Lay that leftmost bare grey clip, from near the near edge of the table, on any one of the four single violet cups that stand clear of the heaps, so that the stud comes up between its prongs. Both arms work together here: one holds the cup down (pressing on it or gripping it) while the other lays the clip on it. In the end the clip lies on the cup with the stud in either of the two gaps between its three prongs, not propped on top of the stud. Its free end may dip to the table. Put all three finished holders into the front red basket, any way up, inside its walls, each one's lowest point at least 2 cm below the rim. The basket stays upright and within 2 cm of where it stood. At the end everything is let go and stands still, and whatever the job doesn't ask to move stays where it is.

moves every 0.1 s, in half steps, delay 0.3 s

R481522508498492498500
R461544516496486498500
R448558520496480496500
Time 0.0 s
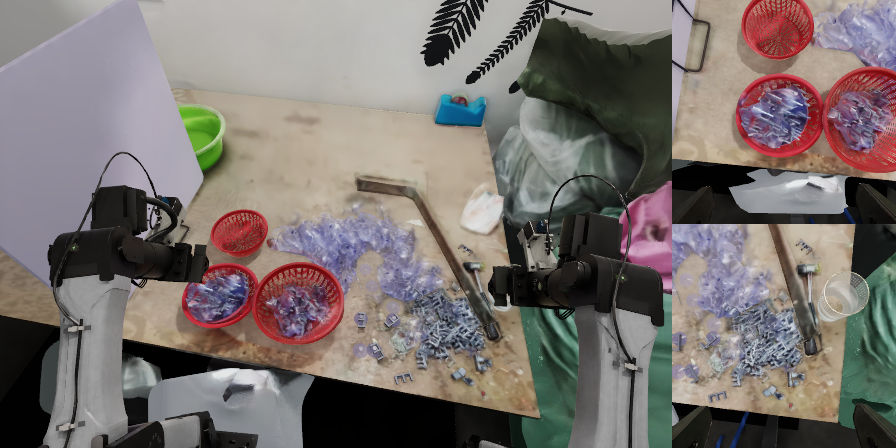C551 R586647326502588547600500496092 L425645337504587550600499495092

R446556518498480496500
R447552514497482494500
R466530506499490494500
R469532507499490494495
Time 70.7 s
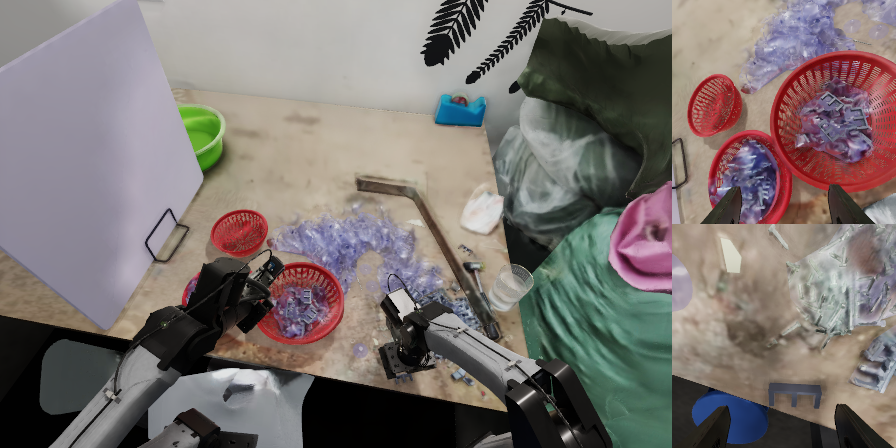C551 R540715308496600495597505523068 L460664334517569570571540443055

R511498505 L508514497505508512500
R511498505 L508514497505508512500
R511498505 L510514497507508511500
R511498505 L506514497505506510500
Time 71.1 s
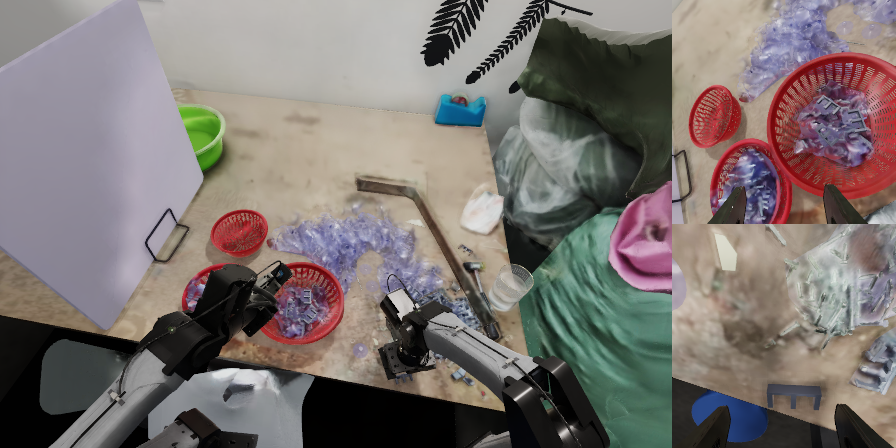C551 R540715308496600495597505523068 L463665334519567572566545440051

R506498503 L498510498503504508500
R506498503 L494506499503502506500
R506498503 L496506498
R506498503 L496506498
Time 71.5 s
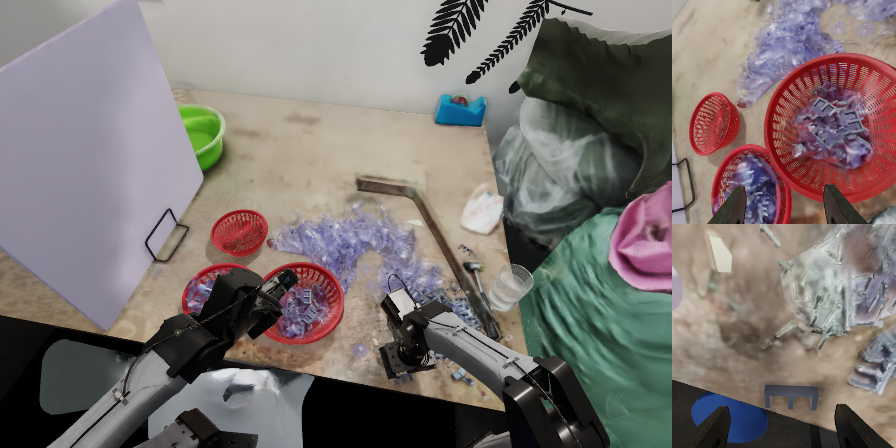C551 R541715309496600495597505523068 L465667333520566572563547439051

R506498503 L496506498
R506498501 L496506498
R504498502 L496506498
L496504500
hold
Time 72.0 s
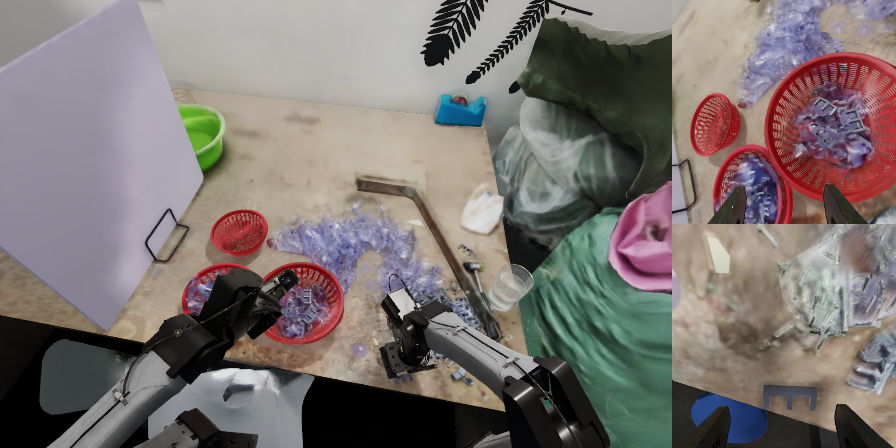C551 R541715309496600496597505522068 L465667333520566572563548439051

hold
hold
R502504498498500498500 L500502500500500502495
R504508496496500498500 L500502500500500500495
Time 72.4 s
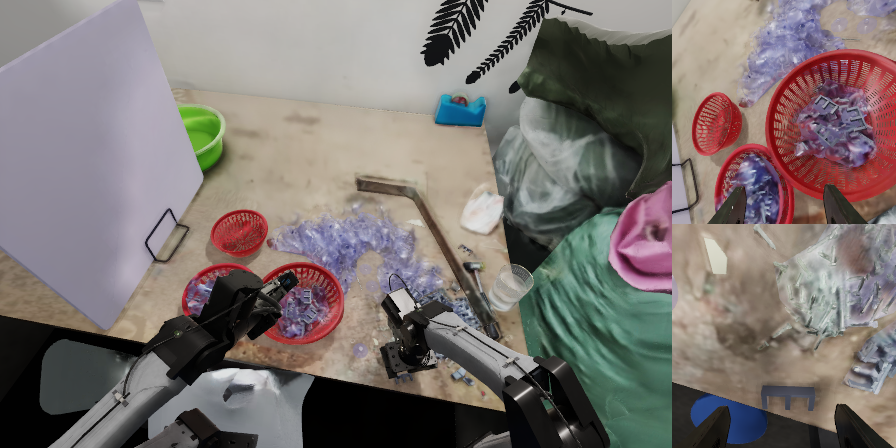C551 R541715309497600496597504522068 L464667333519566573562549439051

R506514495494500497500 L500502500500500500493
R505516493491500495500 L500502498500500500493
R505518491491498495500 L500500498500500500493
R505518491492498497500 L500500500500500500493
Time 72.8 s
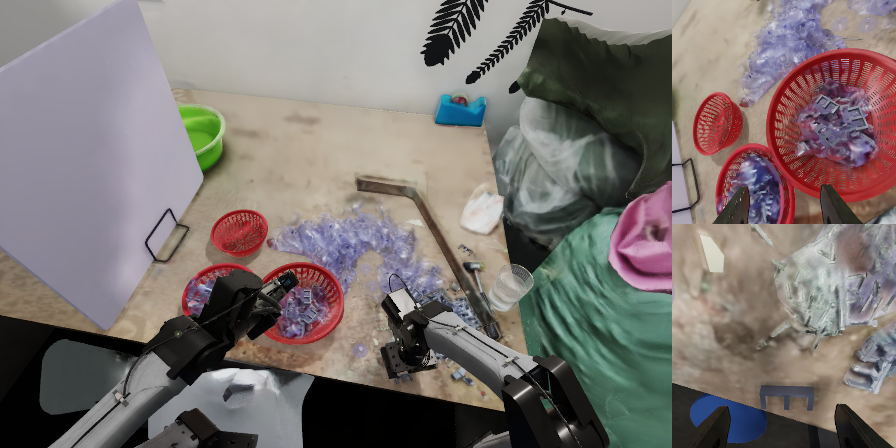C551 R542716308498600494598503522068 L464667333519566573562549439043

R503516492494498497500 L500500500500500500493
R503518492491498495500 L502500500500500500493
R505520489491498495500 L500500500500500500493
R505520489491498495500 L502500500500500500493
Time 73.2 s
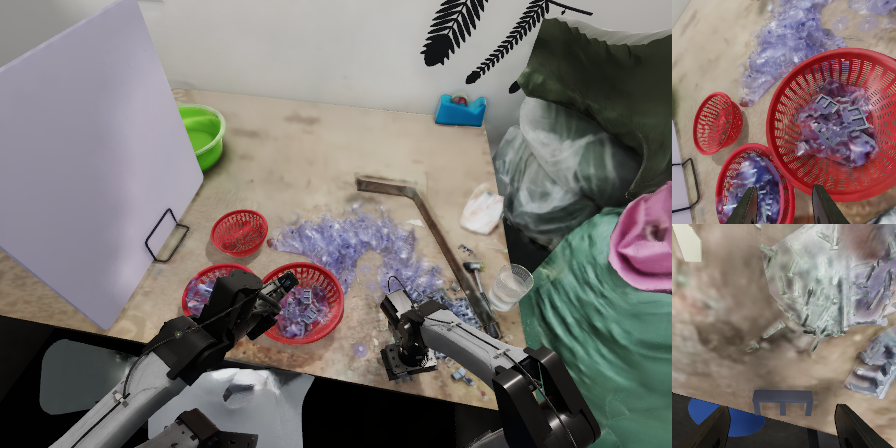C551 R543718307500600490598502522068 L464667333519566573562549439034

R503518490492498497500 L502500500500500500493
R503520490492498497500 L502500500500500500493
R505520489491498495500 L502500500500500500493
R505520487489498495500 L502500500500500500493
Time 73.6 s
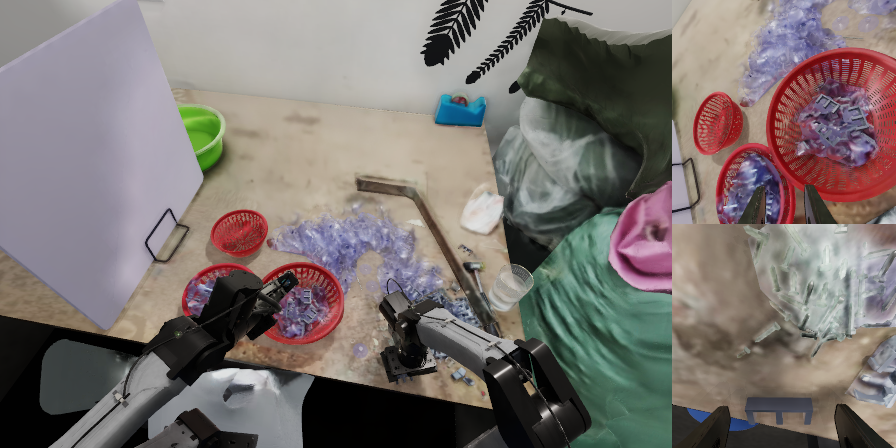C551 R543720306502599486598501521068 L464667333519566573562550439024

R500500500500500500500 L500500500500500500493
L500500500500500500494
R500498500 L500500500500500500495
R500496500 L500500500500500500495
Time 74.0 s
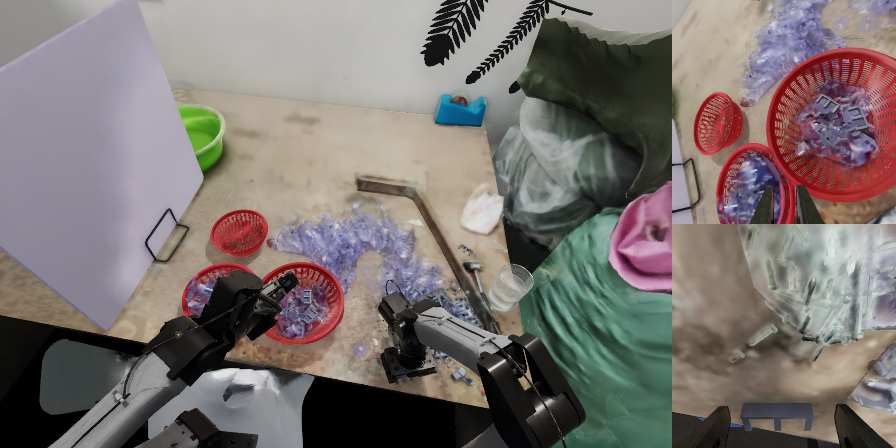C551 R543721306503599484598500521068 L464667333519566573562550439013

R498496500 L500500500500500500495
R498496500
R498496500
R498496500
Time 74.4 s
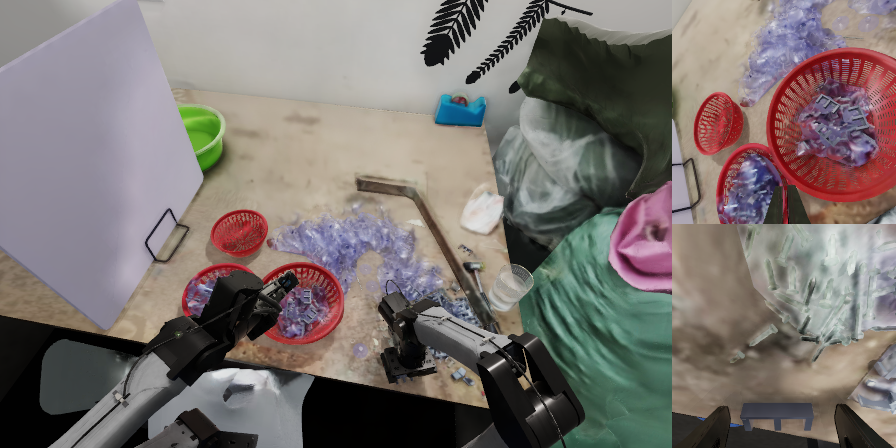C551 R544721306503599484598500521069 L464667333519566573562550439000

R498496500500500500495
R498496500500500500495
R498496502502500502490
R496496504502500502490
R496496502502500502490
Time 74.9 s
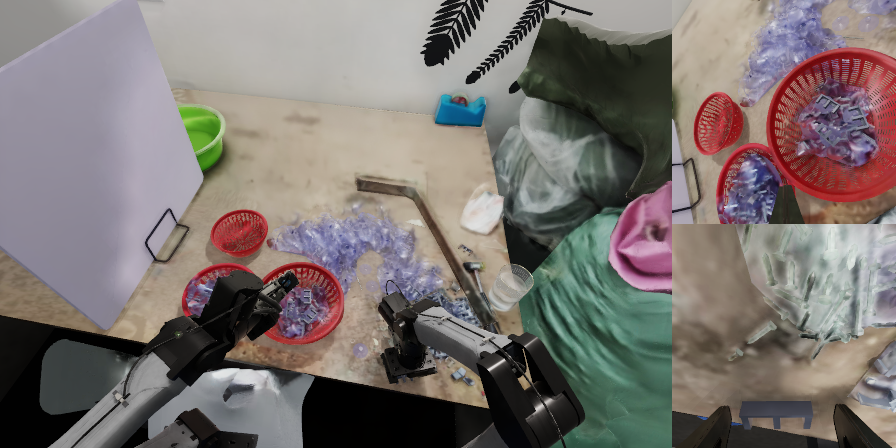C551 R544721305504599483598500521065 L464667333519566573562550439000

R496496504502500502490
R496496504502500502490
R496496504502500502490
R496496504502500502490
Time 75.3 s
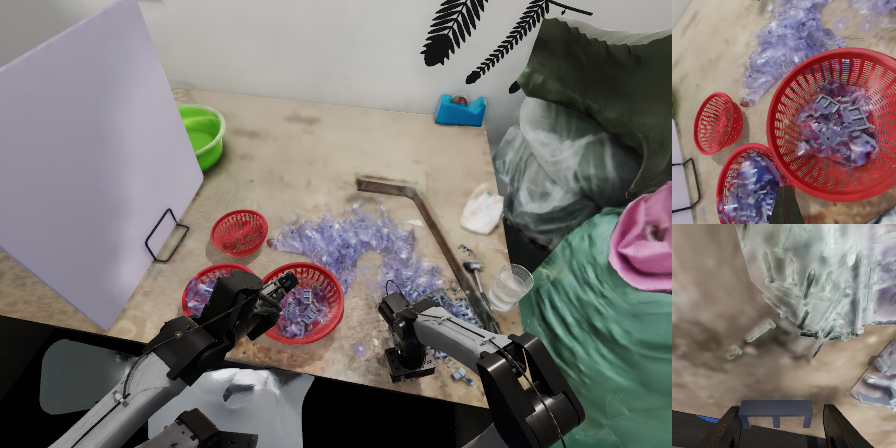C551 R544721305504599483598500521047 L464667333519566573562550439000

R496496504502500502490
R496496502502500502490
R496496504502500502495
R496496504502500502495
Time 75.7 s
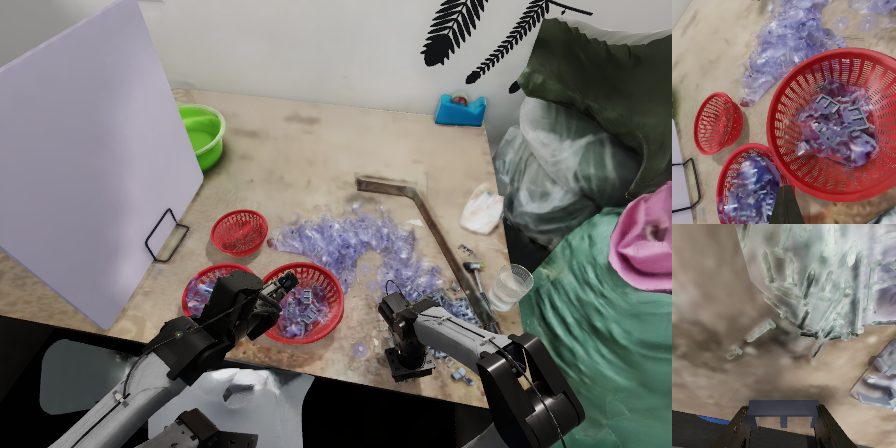C551 R544721305504599483598500521041 L464667333519566573562550439000

R496496502502500502495
R496496502502500502505
R496496502
R496496502
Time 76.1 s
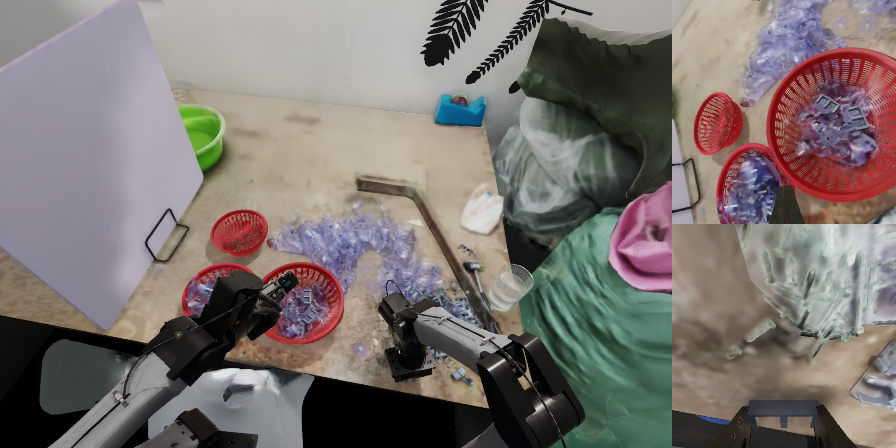C551 R544721305504599483598500521041 L464667333519566573562550439000

R496496502
R496496502
R496496502
R496496502
R498498502
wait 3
R493476511511500507500 L515512492503508506500
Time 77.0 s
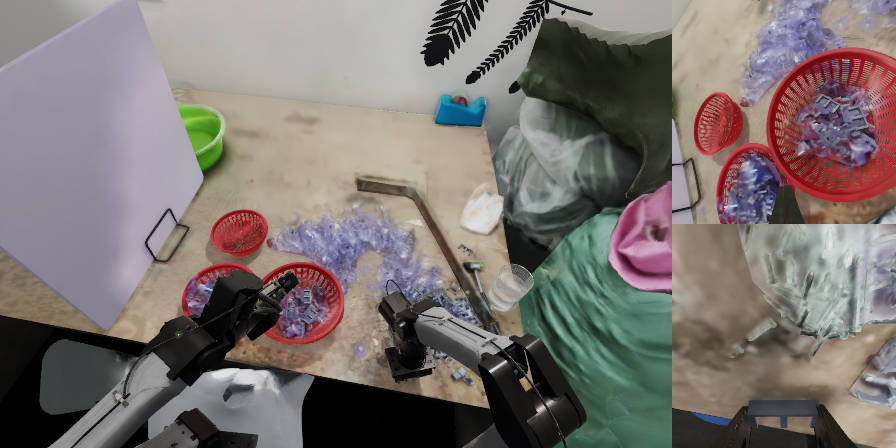C551 R544721306503599484598500521041 L464667333519566573562550439000

R488452521523500512500 L529526485503516514500
R479440526519510512500 L543542473504524522500
R476444523509520507500 L549550471507528527500
R480468516500520502500 L532538481506520523500
R464468524498528504500 L530542483507520525500
R451464529496538504500 L540546480509524527500
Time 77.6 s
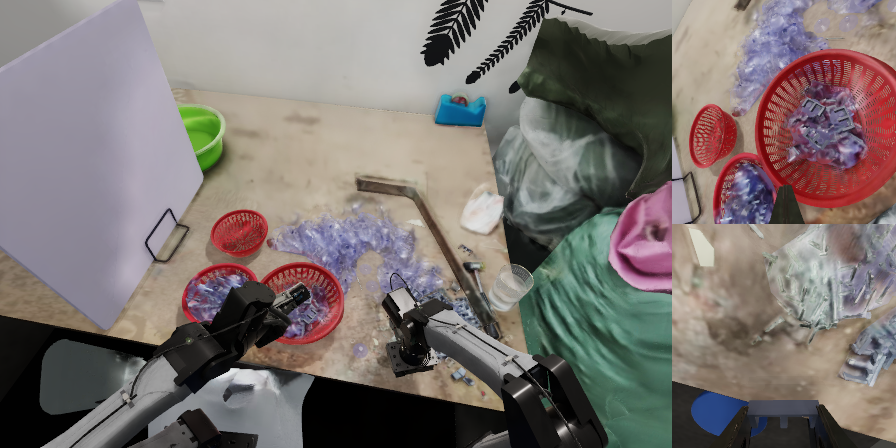C551 R542712309498600494598503518041 L472673329524565572549556433000

R453472527496532504500 L532542483505520526500
R445486530494536505500 L532546481505520528500
R437492531490540503500 L540544480509524527500
R443498528490534503500 L534542480506520523500
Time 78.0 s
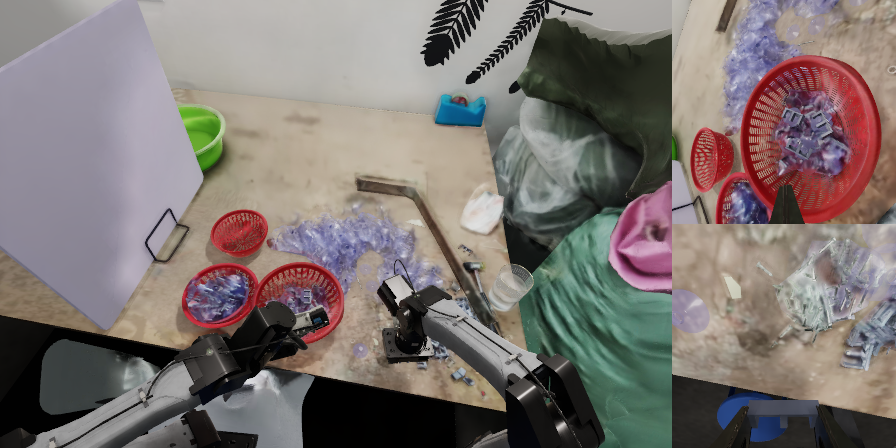C551 R537705314496600497600504503041 L478679325526566571532563430000

R439500529490538505500 L532548481505520528500
R435500533490542505500 L542548477507524527500
R443504528492536503500 L534542480507520525500
R452528519492530503500 L536548480507522527500
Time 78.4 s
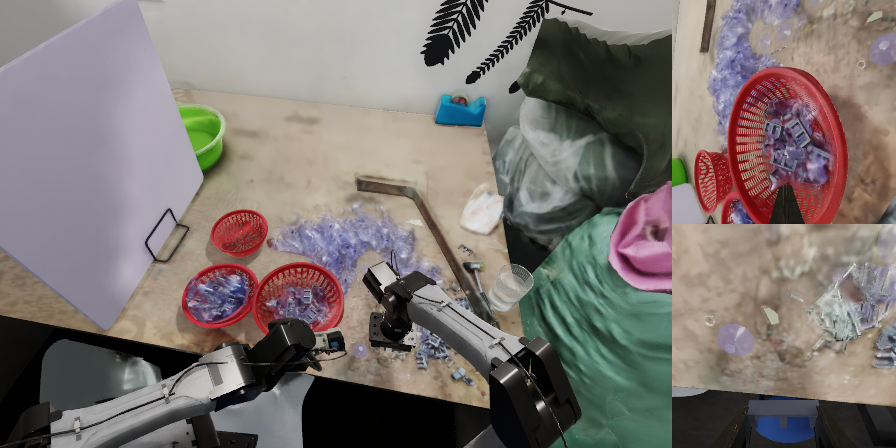C551 R528703320492600496598507483041 L487686321528566570514569429000

R459550514492524501500 L544548481509524527500
R465554512492518501500 L540546482507522525500
R476540505492512499500 L540552482505520526500
R486522499494506501500 L549550485506518521500
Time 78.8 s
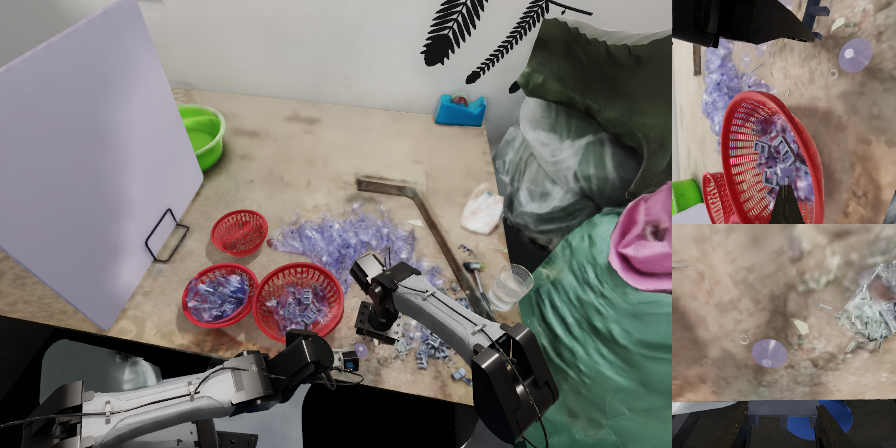C551 R522705324490599496595508469041 L494692318530566569498572431000

R488514499 L545546485504514520500
R488514499 L552542493503508512500
R490514499 L562532501
R490514499 L567528505
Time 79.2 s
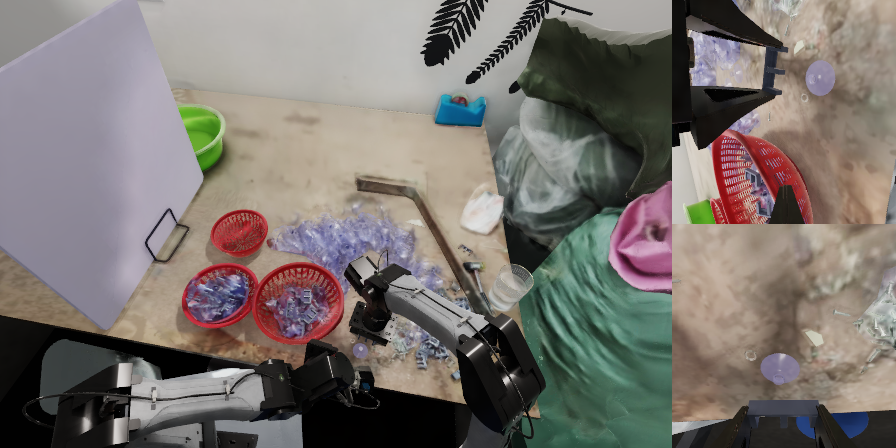C551 R520708324490599495593507464041 L501701314529569566481572433000

R490514499 L563518505
R490514499 L552510513503498494500
R490514499 L542508520501496494500
R492512499 L534508521502496496500
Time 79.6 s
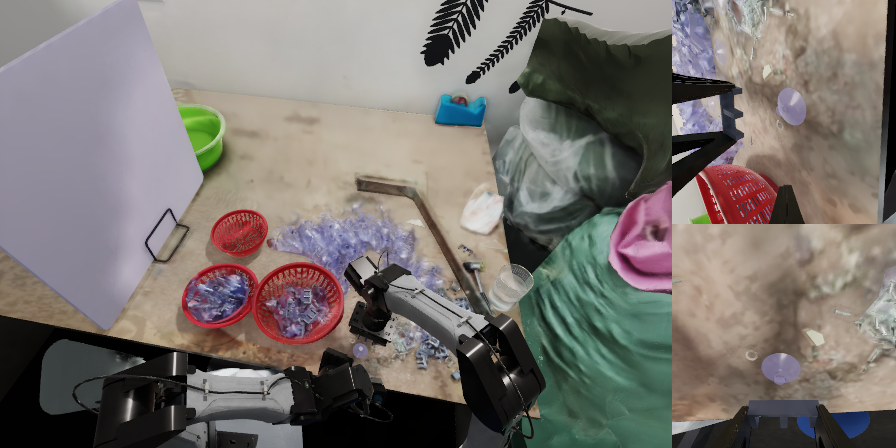C551 R520708324490599495593507463041 L508709313528570566476572435000

R492508499 L530506521
R494502503 L528502521
R496500502 L524500522
R496500504 L526500521
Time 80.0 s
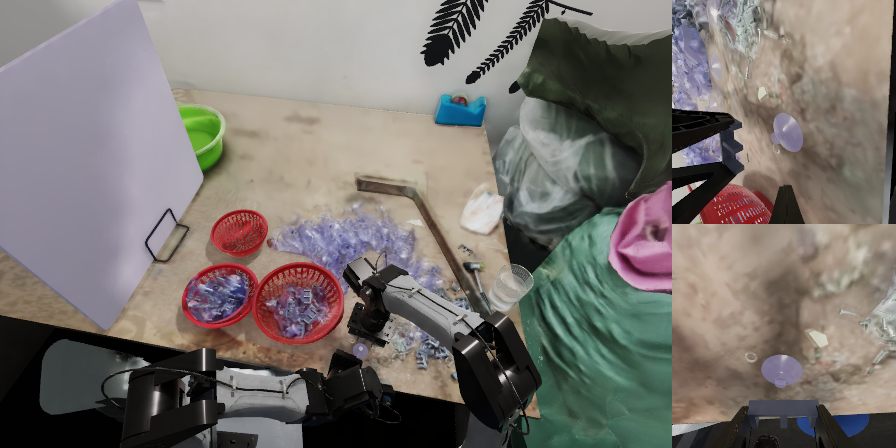C551 R519710324490599493593507464041 L512713314529569567477572435000

R496500502 L526502521
R496500502 L524502520
R496500502 L522498516
R496500502 L520494514
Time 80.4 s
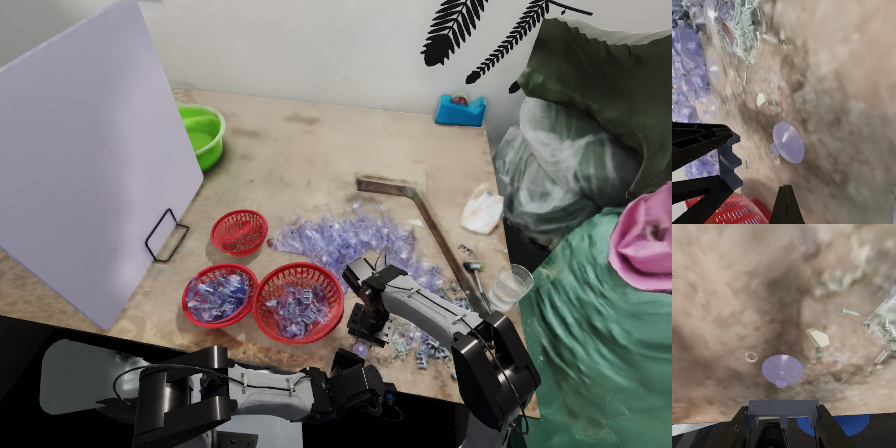C551 R519710324490599493593507464041 L513714316528569567477573435000

R496500502 L521492512
R496500502 L521492512
L521492512
L519494512
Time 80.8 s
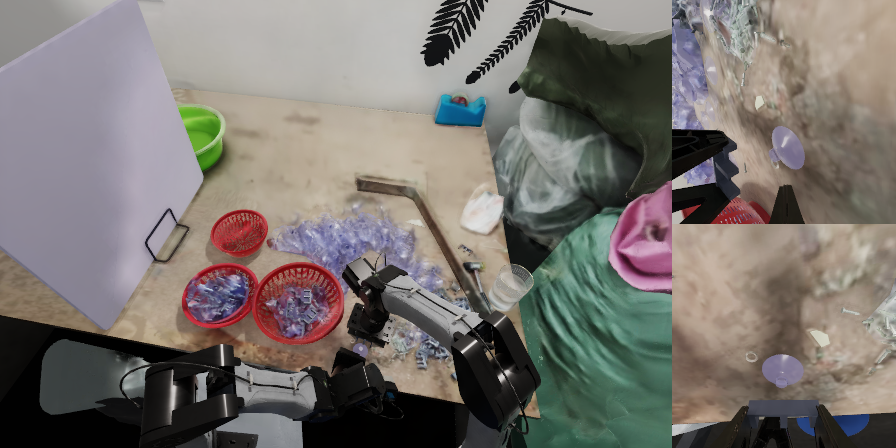C551 R519710324490599493593507464041 L514715317528569567477573435000

L519492510
L515494506
L513496505
L513496505
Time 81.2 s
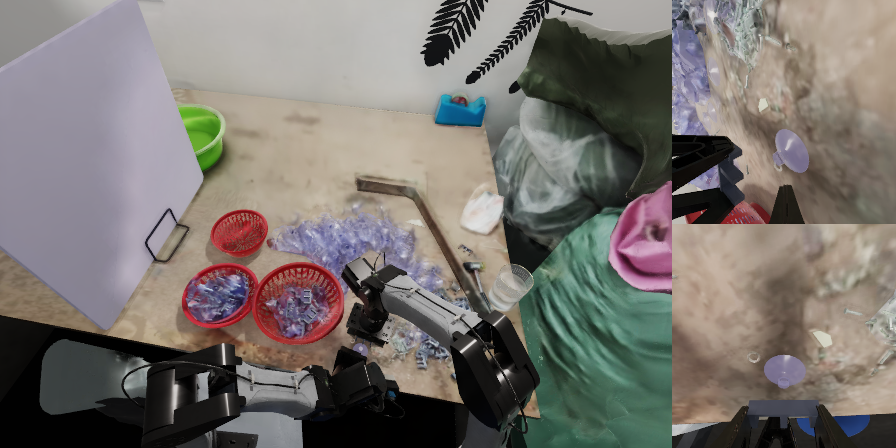C551 R519710324490599493593507464041 L515715317528568568478573436000

L513496505
L513496505
L509498505
L504500502
hold
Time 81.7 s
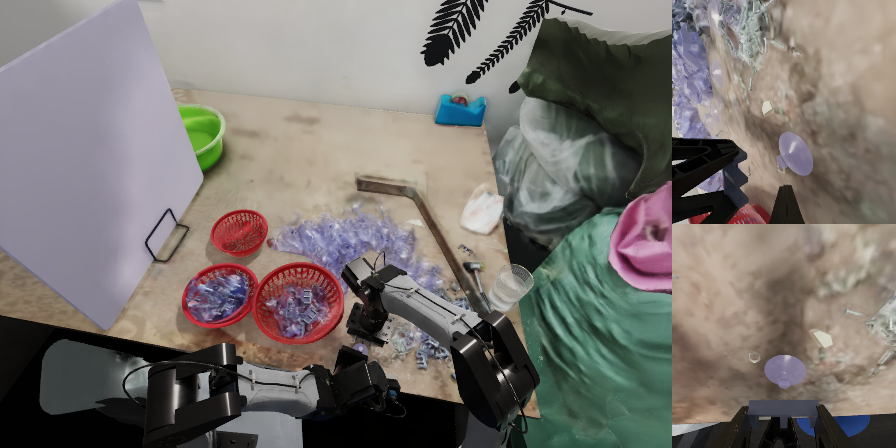C551 R519710324490599493593507464041 L516714318529568568478573436000

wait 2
R502508498496500496500 L502508500498500502500
R503514494493500495500 L502514500496500504500
R505518491491500493500 L500518500497500506500
R507516489491500493500 L498516500497500506500
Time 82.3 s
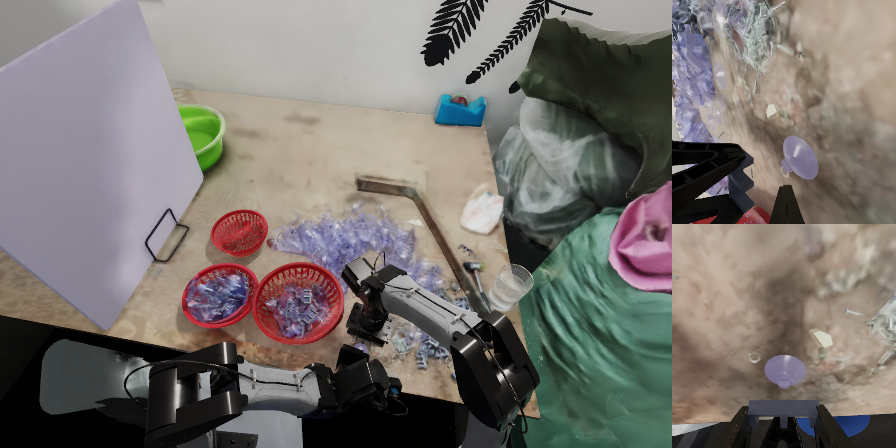C551 R518711325490599492593507464041 L516714318529568567478573435000

R505514491495500494500 L498512502
R505514491 L500510504
R505516489 L501512506
R509516489 L500508504
